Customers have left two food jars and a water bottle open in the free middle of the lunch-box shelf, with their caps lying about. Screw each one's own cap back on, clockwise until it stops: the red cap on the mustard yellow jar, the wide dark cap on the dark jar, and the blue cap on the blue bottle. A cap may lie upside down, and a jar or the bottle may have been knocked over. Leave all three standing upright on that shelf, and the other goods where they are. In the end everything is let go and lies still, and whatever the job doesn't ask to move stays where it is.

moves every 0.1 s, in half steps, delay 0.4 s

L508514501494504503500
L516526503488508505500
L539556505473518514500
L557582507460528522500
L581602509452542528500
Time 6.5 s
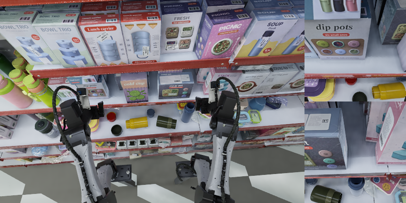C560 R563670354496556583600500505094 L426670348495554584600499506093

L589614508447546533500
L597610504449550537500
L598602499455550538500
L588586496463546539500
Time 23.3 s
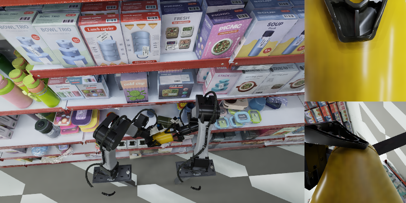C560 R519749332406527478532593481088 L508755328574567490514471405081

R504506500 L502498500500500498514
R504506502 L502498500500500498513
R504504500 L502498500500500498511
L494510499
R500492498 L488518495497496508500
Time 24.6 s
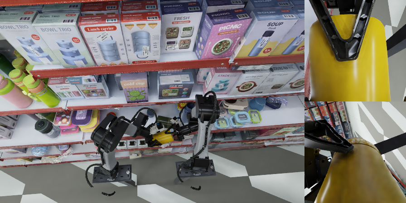C560 R519751332407529477533593483082 L508749330577563490511472405093

R500490498 L415494558517464511500
R500490498 L384524572518436517500
R498490498 L360556571512416523500
R498492498 L345582564500400528500
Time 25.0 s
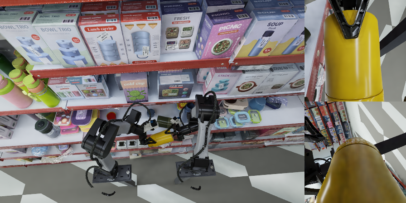C560 R519751332407529477533593483082 L499742332577563493513474404093

R498492500 L342586570496390528500
R500492500 L345584568494390529500
R500492500 L347588560490388527500
R500492500 L352586549488392523500
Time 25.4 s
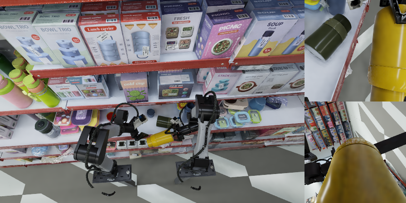C560 R519750332407528477533593482082 L481744343572565526547483413093

R498492500 L355578543490392521500
R498492500 L357566543496394520500
R498494500 L357560539500396520500
R500494502 L353548537510394519500
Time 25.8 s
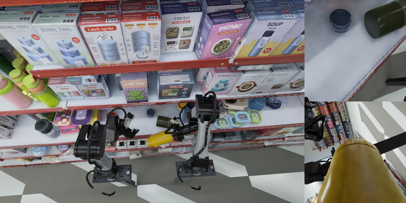C560 R519750332407528477533593482082 L462755352545572553583487446093

R500494502 L345536542518390521500
R500494502 L357534545520402520500
R498494500 L369536544520416520500
R498494502 L393546540514438517500
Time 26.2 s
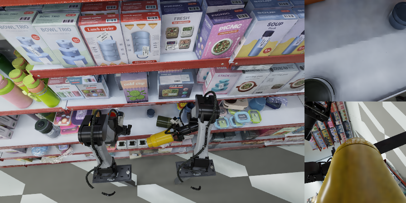C560 R519750332407528477533593481082 L445764358514575564599491488093

R498494502 L414556532505456514500
R500494502 L433548520501470512500
R500494502 L448540507497476510500
R498494502 L459532486493480511500
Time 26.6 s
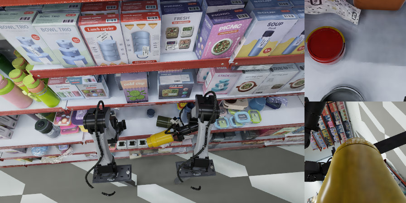C560 R519750332407528477533593481082 L432770366489570570598495520093

R498494502 L466528475491482509500
R498494502 L469528467489482509500
R500494502 L469528465489482509500
R500494502 L469528465489484509500
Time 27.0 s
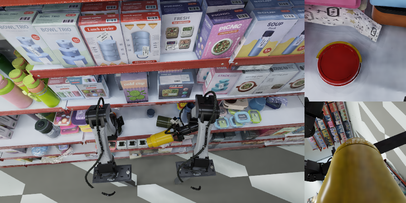C560 R519750332407528477533593481082 L426774374482566573596495528093

R500494502 L471528464489484509500
R498494502 L471528464489484509500
R498494502 L471528466489484509500
R498494502 L471528466489484509500
R500494502 L471528466489484509500
R500494502 L471528466489484509500
R498494502 L471528466489484509500
R498496502 L473524468491486509500
R498496502 L480516476493488507500
R500496502 L486508483497492506500
R500496502 L491502489498494504500
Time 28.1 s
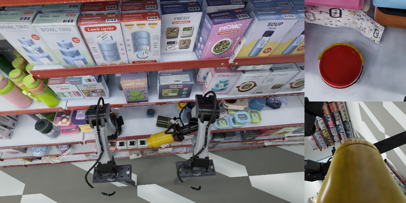C560 R519750332407528476533593481082 L425775374480567572595496530093

R500496502 L493504489498494504500
R498496502 L493504489496496502500
R498496502 L493504489
R498496502 L495504488
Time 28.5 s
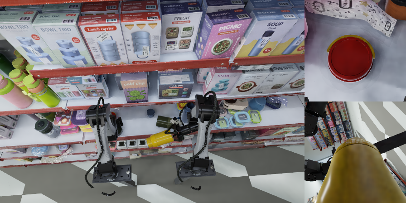C560 R519750332407528476533593481082 L423777372476568569594498534093

R500496502 L495504488
R500496502 L495504488
R498496502 L495504488
R498496502 L495504488
R498496502 L495504490
R500496502 L495504492
R500496502 L498502496
R500496502
